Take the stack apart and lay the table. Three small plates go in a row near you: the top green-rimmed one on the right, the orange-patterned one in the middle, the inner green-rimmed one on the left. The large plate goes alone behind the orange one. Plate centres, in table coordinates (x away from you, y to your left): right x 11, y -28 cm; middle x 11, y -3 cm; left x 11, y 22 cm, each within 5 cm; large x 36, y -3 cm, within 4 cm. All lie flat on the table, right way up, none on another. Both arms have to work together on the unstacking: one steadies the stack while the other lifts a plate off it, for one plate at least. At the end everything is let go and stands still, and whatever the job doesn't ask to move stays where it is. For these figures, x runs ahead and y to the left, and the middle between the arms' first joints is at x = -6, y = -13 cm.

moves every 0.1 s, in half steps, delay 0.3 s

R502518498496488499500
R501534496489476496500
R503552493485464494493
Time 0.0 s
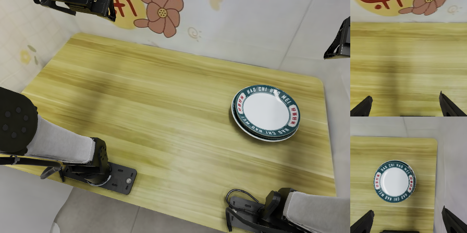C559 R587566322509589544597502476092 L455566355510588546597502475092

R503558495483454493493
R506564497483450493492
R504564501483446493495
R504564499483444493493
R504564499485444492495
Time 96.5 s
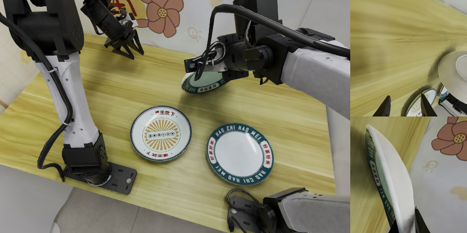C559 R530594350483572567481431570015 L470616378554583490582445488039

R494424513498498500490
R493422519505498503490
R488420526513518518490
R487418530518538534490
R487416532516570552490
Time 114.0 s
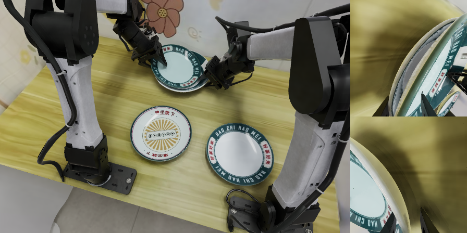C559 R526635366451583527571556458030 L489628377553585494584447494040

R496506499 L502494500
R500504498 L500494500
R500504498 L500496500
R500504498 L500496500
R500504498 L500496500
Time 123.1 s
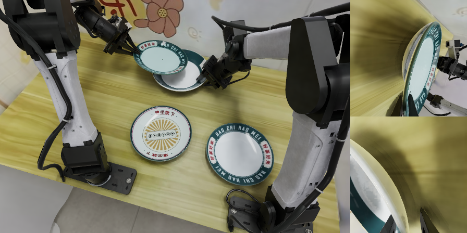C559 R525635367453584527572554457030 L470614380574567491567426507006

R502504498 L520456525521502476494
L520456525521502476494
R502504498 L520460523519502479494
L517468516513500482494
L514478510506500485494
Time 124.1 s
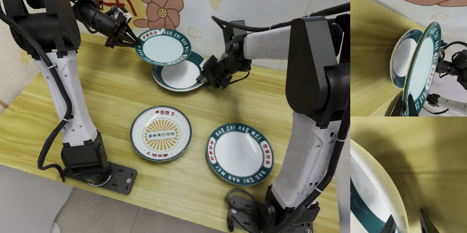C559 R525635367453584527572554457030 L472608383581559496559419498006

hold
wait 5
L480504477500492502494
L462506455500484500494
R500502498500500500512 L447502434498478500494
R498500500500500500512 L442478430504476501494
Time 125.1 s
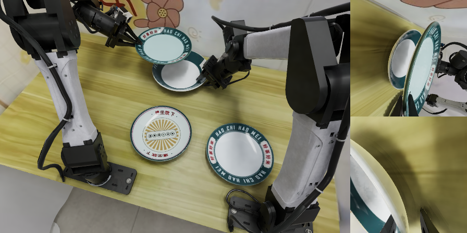C559 R525635367453584527572554457030 L472609383582558496558418499006

R500502498498500500507 L452468441511480502494
R504502497498502498517 L456474438511480502494
R502498498498502498517 L455484434508480501494
R507502495496502499508 L460488438506482501494
R515500494 L456488438509482503494
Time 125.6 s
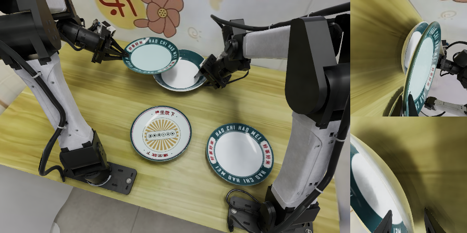C559 R523634368451583527572556459050 L460612371582557508556418511006

R517494493 L455490436511482502494
R517492493 L458492438511484502494
R521484493 L458494438511484504494
R527474490 L457496434509484505494
R529470491 L461496435507486505494
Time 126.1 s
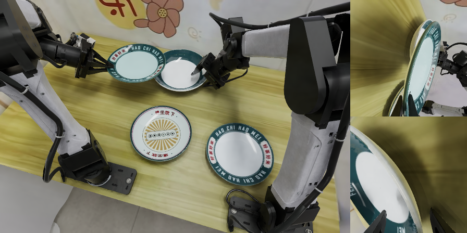C559 R523633368451583527572556458057 L449612359580556522552417521006

R533456489 L461498433507486505494
R541440487 L458502428505486505494
R541430493508504501500 L462502429505488505494
R548410496516508501500 L462504429505490507494
R552390496521510503500 L462506427503490508494
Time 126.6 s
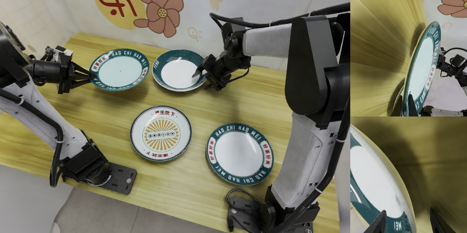C559 R525633363452585520573552455057 L438612348576554536546416527006

R552382494521512505500 L467506430503490508494
R555378491523518506500 L469508430502492510494
R558384483524524508500 L472508429501494508494
R563386474520530509500 L472510427499492506494
R548402482518524509500 L487510445
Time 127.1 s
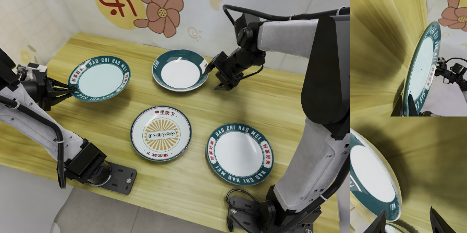C559 R533624360455586523571551450057 L427612337569553550542415532006

R544406485517524507500 L487518443496498501494
R543412479515524508500 L481524434495496497494
R541418479515522508500 L482524438493496497494
R531428489515516506500 L489540445494500499494
R519444495513510504500 L493552455494502499494
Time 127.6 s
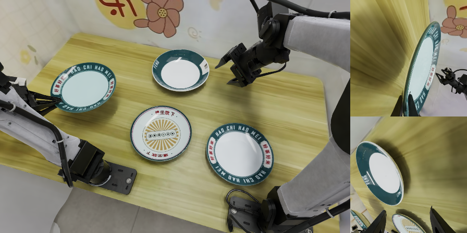C559 R541614355457584533562554443057 L418613327561553559540415535006

R514454496513506504500 L500546464495504497494
R514454498513506504500 L514550473493508495494
R514454498513504504500 L523550482493510497494
R514454498515504504500 L526552486493510495494
R510458498512502502500 L530534485493508493494
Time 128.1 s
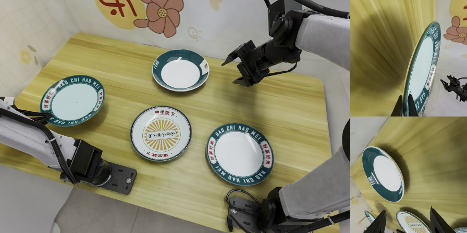C559 R543610354458583536558555440057 L412621320557553563538415537006

R502466498511500502500 L528530485493508493494
R498482500507500503500 L526528486493508493494
R498492500 L526532486493508493494
L528530485493508493494
L528522485493508493494
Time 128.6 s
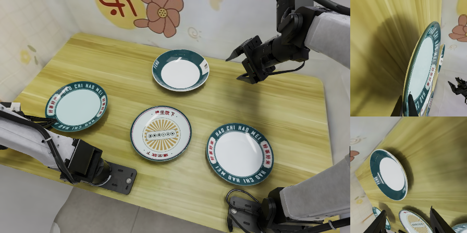C559 R545605354458581541557559442057 L412628320556554563539416537006

L528522485493508493494
L528524485493508493494
L528526485493508493494
L528520485493508493494
L528514485493508493494
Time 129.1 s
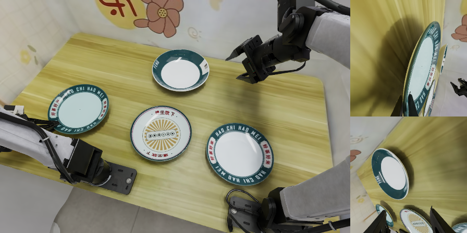C559 R545604353457580541556560442057 L412631320557553563539416537006

L528510485493508495494
L528510485493508495494
L528510485493508495494
L528510485493508495494
L522508488493508495494
L513504492496506499494
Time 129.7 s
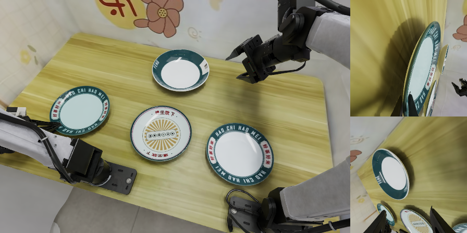C559 R545604354457580542556560443057 L412633320557553562538415537006

L507504493
L507504493
L505504495
L503504495
L501502496
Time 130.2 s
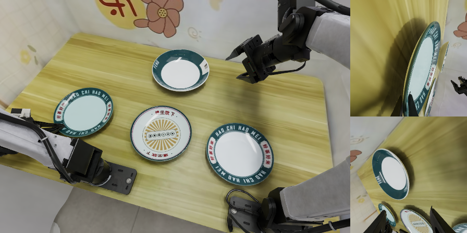C559 R545604354457580542556560443057 L415633319559553561537415538006

L501502496
L501502496
L502502498
hold
L502502498498502500516
L500502498498502500516
L500500500500500500512
L497498505
L497496507
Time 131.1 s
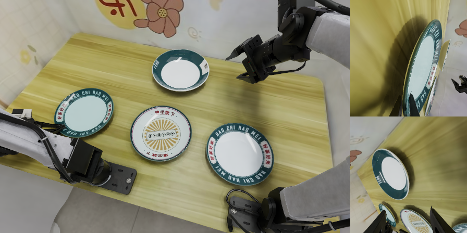C559 R545604354457580542556560443057 L415634318561554558538416538021

L497496507
L492494503
L490490500
L483482493
L471478486
L460474476503496504500
L455472471501498506500
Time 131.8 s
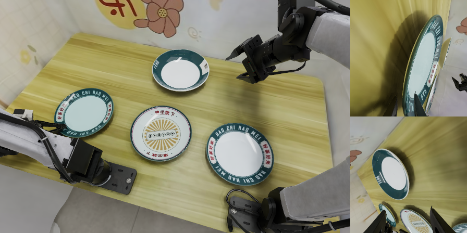C559 R545604354457580542556560443057 L416633317562553558536415538021

L466462475492502515511
L477452483483502523511
L486442488478502528513
L485438492476500528508
L487460494480500517505
